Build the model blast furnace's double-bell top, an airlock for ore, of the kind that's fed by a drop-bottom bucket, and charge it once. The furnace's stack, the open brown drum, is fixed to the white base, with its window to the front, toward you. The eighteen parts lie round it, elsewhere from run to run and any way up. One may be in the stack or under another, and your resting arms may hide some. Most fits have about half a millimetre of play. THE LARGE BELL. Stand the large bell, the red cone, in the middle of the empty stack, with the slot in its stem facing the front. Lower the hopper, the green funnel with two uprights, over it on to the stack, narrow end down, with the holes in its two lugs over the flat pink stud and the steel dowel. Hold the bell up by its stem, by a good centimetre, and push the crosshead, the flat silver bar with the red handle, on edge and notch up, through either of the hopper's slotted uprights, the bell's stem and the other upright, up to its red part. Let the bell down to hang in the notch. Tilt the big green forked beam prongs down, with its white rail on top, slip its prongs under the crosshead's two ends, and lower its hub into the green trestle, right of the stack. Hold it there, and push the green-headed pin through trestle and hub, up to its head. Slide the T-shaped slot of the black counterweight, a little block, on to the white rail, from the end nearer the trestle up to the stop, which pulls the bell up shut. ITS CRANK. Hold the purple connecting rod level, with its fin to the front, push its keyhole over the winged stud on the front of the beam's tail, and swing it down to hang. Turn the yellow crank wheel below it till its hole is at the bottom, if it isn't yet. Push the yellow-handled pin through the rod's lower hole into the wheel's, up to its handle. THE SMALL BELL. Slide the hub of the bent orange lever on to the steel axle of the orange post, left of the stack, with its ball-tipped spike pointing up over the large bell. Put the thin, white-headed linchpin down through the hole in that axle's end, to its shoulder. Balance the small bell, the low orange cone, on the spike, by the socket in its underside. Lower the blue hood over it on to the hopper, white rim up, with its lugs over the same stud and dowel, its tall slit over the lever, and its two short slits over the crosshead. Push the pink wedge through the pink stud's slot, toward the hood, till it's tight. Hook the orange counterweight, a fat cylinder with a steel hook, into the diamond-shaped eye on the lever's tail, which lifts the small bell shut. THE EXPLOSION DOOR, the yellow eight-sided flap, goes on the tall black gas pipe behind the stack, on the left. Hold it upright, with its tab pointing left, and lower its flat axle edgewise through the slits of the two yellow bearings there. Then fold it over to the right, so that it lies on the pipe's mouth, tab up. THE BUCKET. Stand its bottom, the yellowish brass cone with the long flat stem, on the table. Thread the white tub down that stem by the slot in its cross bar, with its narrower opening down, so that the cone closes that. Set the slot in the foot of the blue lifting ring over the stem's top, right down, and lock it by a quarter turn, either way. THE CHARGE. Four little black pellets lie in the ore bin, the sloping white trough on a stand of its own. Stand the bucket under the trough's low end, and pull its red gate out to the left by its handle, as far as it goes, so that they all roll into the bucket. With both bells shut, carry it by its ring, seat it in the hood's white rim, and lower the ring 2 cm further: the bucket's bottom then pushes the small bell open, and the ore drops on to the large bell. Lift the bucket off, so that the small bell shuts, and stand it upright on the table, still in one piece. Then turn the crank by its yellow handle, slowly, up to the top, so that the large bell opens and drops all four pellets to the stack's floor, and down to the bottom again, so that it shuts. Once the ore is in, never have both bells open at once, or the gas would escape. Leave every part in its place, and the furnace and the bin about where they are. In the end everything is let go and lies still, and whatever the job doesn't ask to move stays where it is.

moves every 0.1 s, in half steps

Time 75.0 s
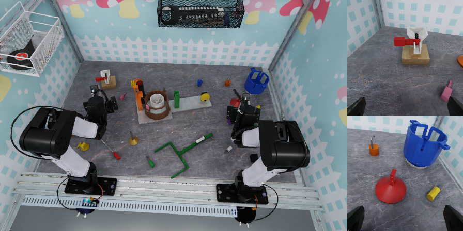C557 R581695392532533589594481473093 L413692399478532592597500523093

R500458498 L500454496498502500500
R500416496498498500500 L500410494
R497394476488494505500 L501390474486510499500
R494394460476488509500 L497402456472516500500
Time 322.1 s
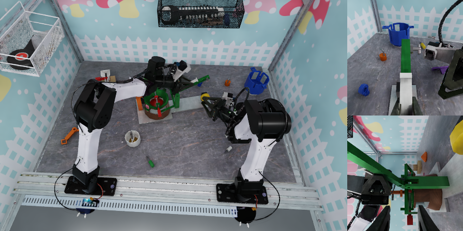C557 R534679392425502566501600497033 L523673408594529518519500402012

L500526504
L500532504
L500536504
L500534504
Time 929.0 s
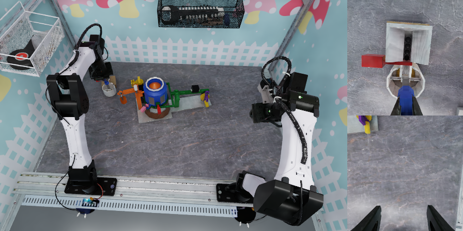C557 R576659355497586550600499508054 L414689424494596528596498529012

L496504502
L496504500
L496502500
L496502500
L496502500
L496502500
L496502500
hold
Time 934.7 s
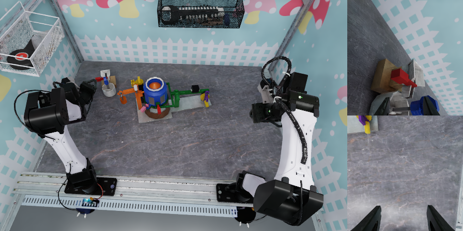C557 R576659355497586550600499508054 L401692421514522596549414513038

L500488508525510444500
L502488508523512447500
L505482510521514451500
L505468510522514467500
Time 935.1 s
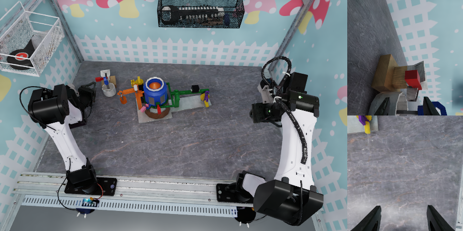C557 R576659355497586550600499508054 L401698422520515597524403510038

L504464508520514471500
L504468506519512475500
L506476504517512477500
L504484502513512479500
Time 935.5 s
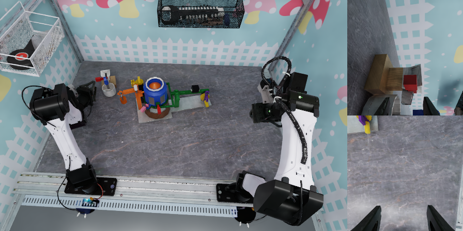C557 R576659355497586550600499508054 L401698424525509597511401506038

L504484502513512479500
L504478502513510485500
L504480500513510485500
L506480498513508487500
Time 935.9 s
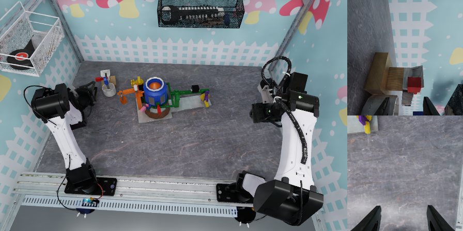C557 R576659355497586550600499508054 L401699425528505596502400505038

L504480498511508489500
L504480496512506491500
L502476496512506495500
L502476496512506499500
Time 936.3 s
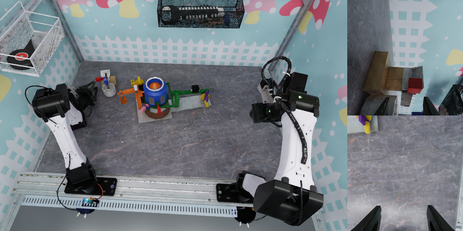C557 R576659355497586550600499508054 L401700425529503596497400504038

L502478496510504501500
L504480496510504501500
L504480494508504502500
L504480494508504502500
L504482494508504502500
L504482494508504502500
L504480494508504502500
L504480494508504502500
L504480494508504502500
L504480494508504502500
L504482494508504502500
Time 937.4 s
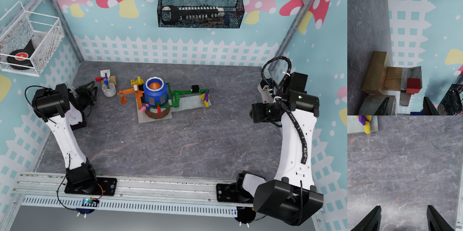C557 R576659355497586550600499508054 L401699425529502596497400503038

L504482496508504502500
L504486496506502502500
L504490496
L502492496
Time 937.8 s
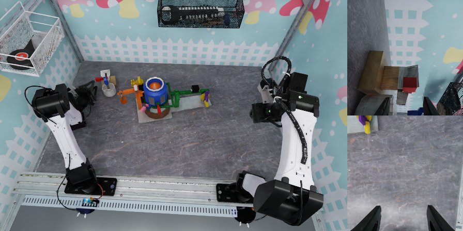C557 R576659355497586550600499508054 L401698425530500595497400501038

L502492496
L502492496
L502492496
L502492496
L502492496
L502494498
L502494498
L502496498
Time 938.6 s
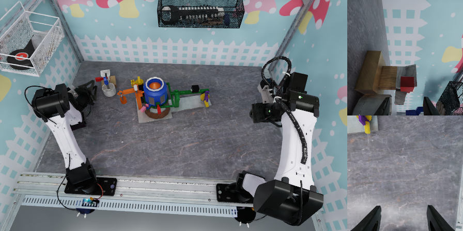C557 R576659355497586550600499508054 L401697425530499595497400500038

hold
hold
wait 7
L505496514502502504500
L509494526502502506500
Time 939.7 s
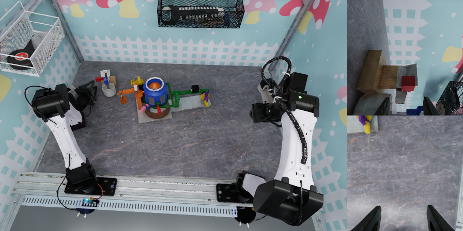C557 R576659355497586550600499508054 L401697425530499595497400500038

L510494529502502506500
L508496534
L512504531
L510510531
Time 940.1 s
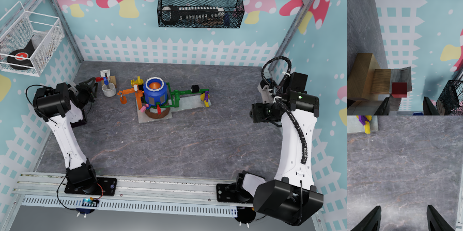C557 R576659355497586550600499508054 L402695429532497595499400498038

L508514530
L504516530
L504520530
L506520530
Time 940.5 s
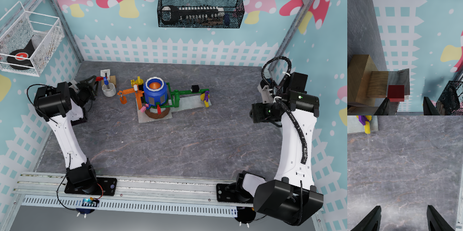C557 R576659355497586550600499508054 L403694431532498595499400498038

L505520526
L505520520
L505520516
L505520516
L505520516
L505520516
L505520516
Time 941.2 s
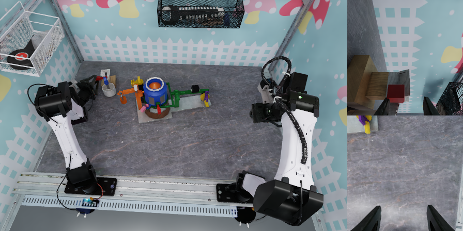C557 R576659355497586550600499508054 L403694432532498595499400498038

L505520516
L505520512
L504518506
L500512500
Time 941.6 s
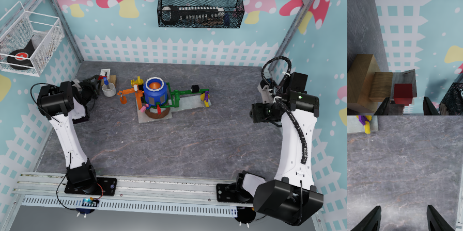C557 R576659355497586550600499508054 L404696434532499595500400499038

L492504498
L492500498
L494500498
L494500498
L494500498
L494500498
L494500498
L494500498
L496500498
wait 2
L500498498500500500495
L500498498500500500495
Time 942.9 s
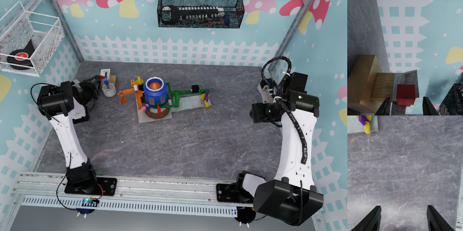C557 R576659355497586550600499508054 L404697434532500595500400500036

L500498498500500500492
L500498498500500500492
L500498498500500500492
L500500498500500500492
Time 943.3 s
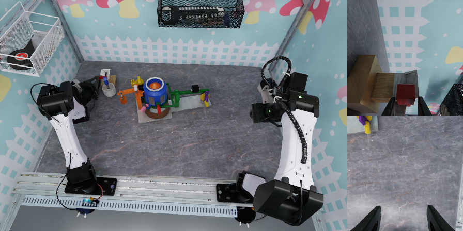C557 R576659355497586550600499508054 L404697434532500595500400500025

L500498498500500500492
L500498498500500500492
L500498498500500500492
L500498498500500500492
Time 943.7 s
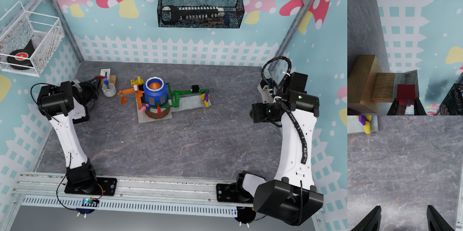C557 R576659355497586550600499508054 L404697434532500595500400500018

L500498498500500500495
L500498498500500500495
L500498498500500500506
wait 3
L494500498
L490500497
L484500497
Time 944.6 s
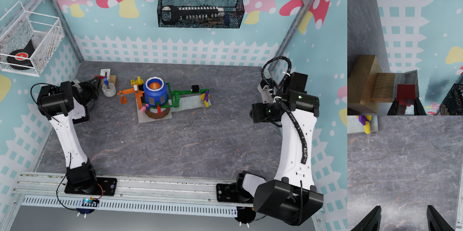C557 R576659355497586550600499508054 L404697434531500595500400500018

L478500495
L476500495
L478500495
L482500497
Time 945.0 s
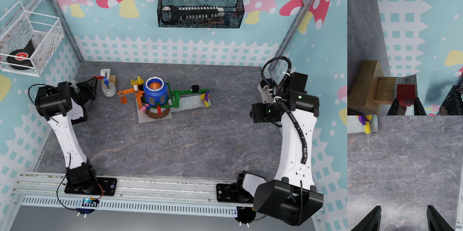C557 R576659355497586550600499508054 L401697433530500595500400500018

L482500497
L486500499
L488500501
L488500501
